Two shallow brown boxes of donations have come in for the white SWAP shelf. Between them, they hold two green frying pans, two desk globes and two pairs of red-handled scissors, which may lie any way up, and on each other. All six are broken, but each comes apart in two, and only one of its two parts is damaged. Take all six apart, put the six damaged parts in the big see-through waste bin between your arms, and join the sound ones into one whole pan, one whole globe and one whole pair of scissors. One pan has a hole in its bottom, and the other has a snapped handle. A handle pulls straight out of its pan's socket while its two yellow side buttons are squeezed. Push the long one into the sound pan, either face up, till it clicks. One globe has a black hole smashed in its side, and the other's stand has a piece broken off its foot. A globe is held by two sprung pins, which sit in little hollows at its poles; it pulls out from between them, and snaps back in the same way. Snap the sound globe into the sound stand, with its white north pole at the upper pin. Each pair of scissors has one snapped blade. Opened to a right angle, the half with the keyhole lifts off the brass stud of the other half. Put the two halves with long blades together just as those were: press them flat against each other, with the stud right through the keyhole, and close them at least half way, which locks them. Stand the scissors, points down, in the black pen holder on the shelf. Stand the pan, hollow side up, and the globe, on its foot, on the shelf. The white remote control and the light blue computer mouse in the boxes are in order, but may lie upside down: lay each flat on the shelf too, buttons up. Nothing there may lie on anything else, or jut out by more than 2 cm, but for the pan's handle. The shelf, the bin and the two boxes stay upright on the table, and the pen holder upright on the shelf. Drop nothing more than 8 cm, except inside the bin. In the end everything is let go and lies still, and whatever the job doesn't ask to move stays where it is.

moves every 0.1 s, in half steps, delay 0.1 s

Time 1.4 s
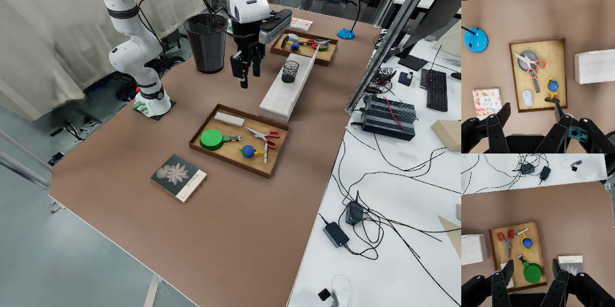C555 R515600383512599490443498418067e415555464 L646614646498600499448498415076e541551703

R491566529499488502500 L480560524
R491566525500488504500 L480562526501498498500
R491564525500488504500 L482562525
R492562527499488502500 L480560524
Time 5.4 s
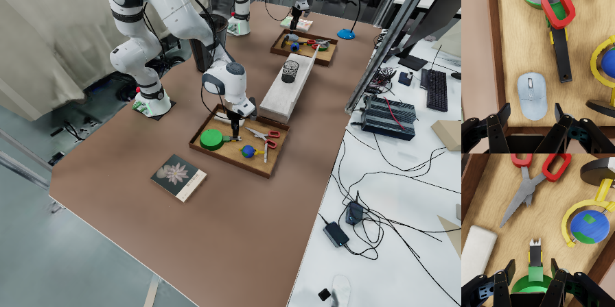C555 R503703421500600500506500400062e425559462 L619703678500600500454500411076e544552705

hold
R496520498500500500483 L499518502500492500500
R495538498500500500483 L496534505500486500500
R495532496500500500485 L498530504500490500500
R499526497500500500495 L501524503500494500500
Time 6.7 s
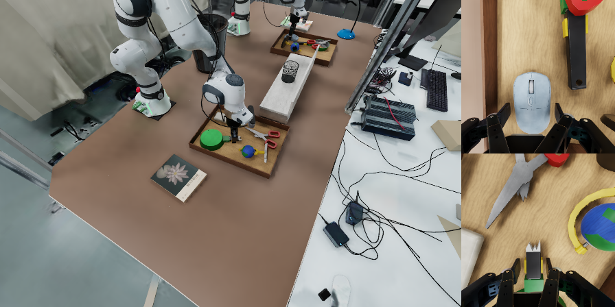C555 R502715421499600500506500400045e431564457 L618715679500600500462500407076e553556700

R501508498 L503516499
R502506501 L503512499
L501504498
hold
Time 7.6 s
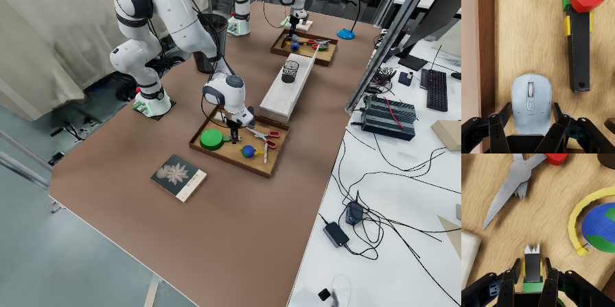C555 R503716421499600500505500400039e432564457 L619717679500600500463500407068e555557699

R498500504500500500467 L500500500500500500460
R498502504500500500476 L500500500500500500460
R499502502500500500476 L500500500500498500460
R499502502500500500476 L500500500500500500460
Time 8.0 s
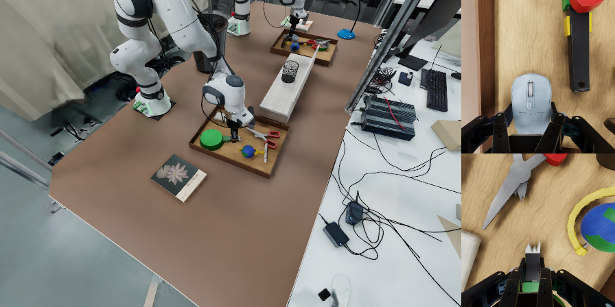C555 R503716421499600500505500400025e432564457 L618717679500600500463500407062e555557699

hold
hold
hold
hold
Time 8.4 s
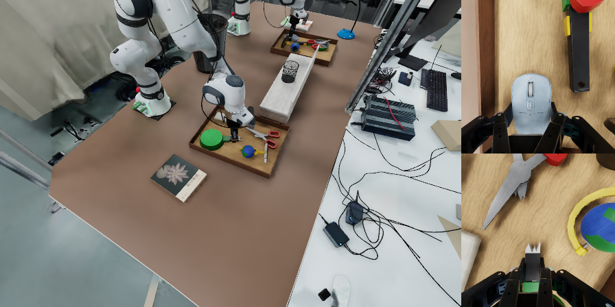C555 R503716421499600500505500400025e432564457 L618717679500600500463500407062e554557700

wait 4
R513502501 L501478498
R527502503 L500456496
R536502503 L498434484
R538502499 L495432473
R524502495 L495456476
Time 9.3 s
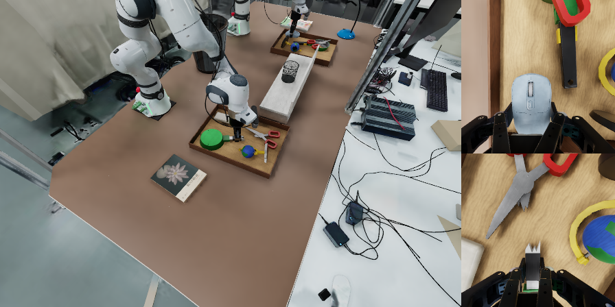C555 R507716422499600500505500400025e434565457 L619707677500600499463500407062e548554702

R500500500 L500500500
R500500500 L500500500
R491500500 L502496496
L500484489
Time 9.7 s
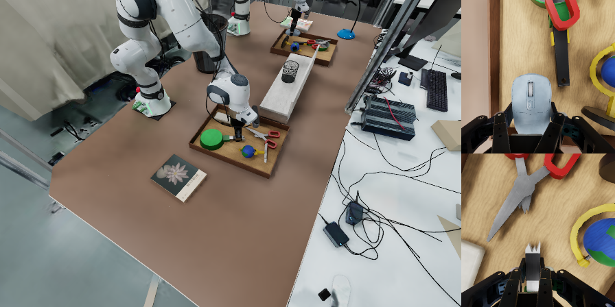C555 R507716422499600500505500400025e434566457 L618704675500600500463500407062e545553703

hold
L500504504
hold
hold
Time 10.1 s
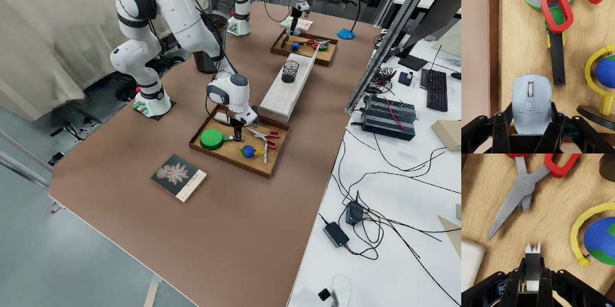C555 R507716422499600500505500400025e434565457 L618703675500600500463500407062e543552704

hold
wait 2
R508498501 L499488482
R513496501 L499474464
R520496500 L496458446500502500490
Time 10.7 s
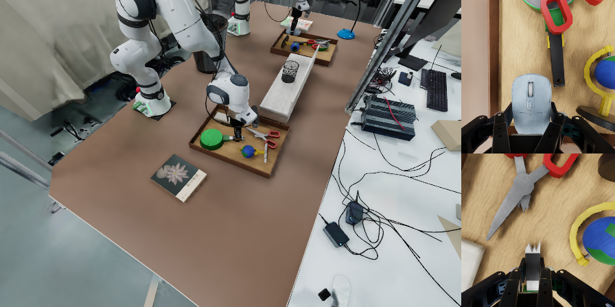C555 R507715422499600500505500400025e434566457 L618702673501600500463500407062e543552704

R523498502 L495454443
R523500502 L496456446
R521502503 L495460443499502502490
R511500500 L496462441
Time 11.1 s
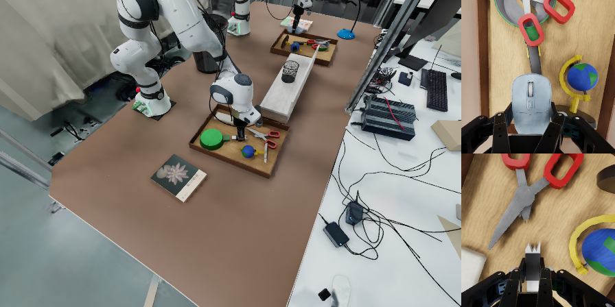C555 R511715422499600500505500400025e435567457 L618693661501600500462500408062e538551704

R504500500 L495464438
L496468437
L494470436500502500490
L495474434
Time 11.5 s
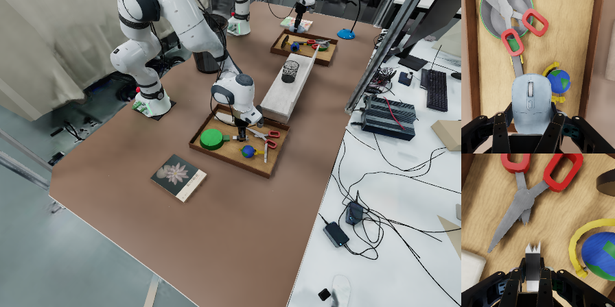C555 R512715422499600500505500400025e436567457 L617686649501600499461500408062e537551703

L496478432
L498484431501502503490
L498486431
L496490430
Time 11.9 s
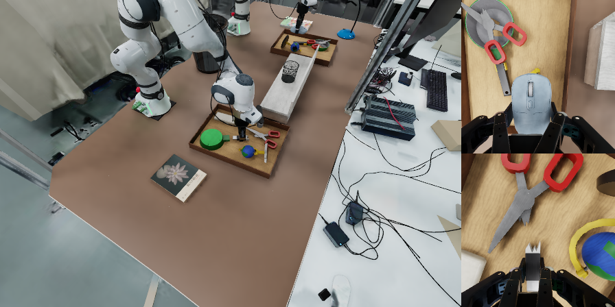C555 R512715422499600500505500400025e436567457 L617682635501600499459500409062e538551699

L495490429
L496494430500502500490
L498498431
L496500430
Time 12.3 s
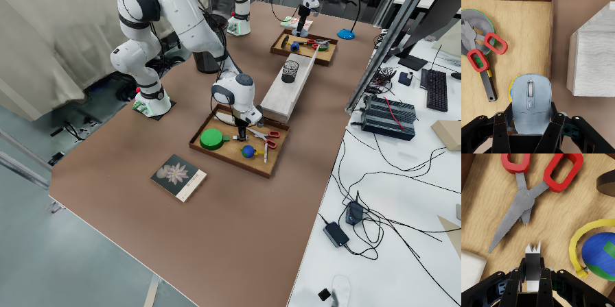C555 R512715422499600500505500400025e436567457 L616681621501600499459499409062e542553694

L496500430502502501490
L497498428
L497498428
L497502428502502501490
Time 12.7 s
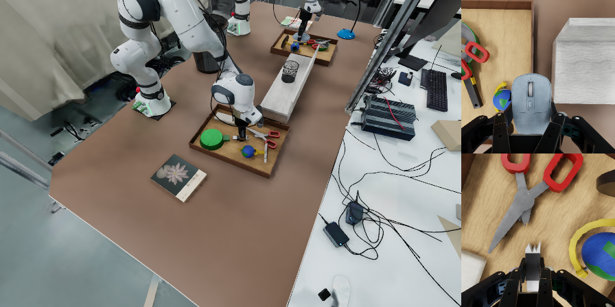C555 R512715422499600500505500400025e436567457 L615681607501600499458500409062e546557687

L496506430
L497518433
L498526436499502502490
L499538445
